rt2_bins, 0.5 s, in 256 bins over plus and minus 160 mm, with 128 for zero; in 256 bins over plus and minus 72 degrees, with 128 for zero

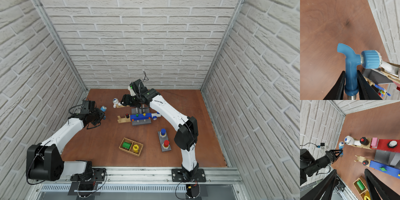R 356 81 263, 29 67 -68, 33 -74 -59, 63. L 344 276 133, 59 -7 -80, 62 -59 51, 24. Camera -140 -73 889, 64 1 -77, 1 -100 0

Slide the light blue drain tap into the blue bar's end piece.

0 128 129 128 128 128 128 72 121 49 175 116 100 140 255
